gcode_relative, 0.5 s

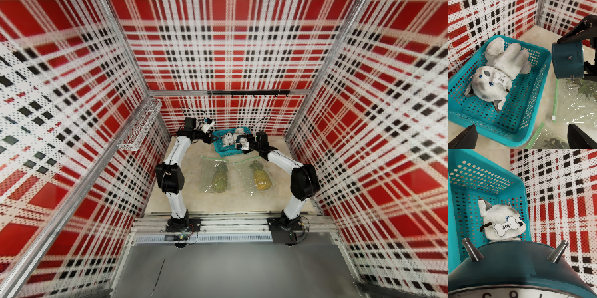R 486 -74 219, 70 59 -40, 50 0 87, 88. L 487 127 285, 44 -77 -46, -84 -54 9, 84. Camera -136 66 883, 64 -1 -77, -1 -100 0

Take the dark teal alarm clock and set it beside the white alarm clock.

T1 G91 G1 X7.1 Y48.5 Z-0.4 A-2.4 B-8.6 C8.8 S47.5
T2 G91 G1 X-1.8 Y-11.6 Z5.2 A0.2 B0.8 C-2.5 S86.2
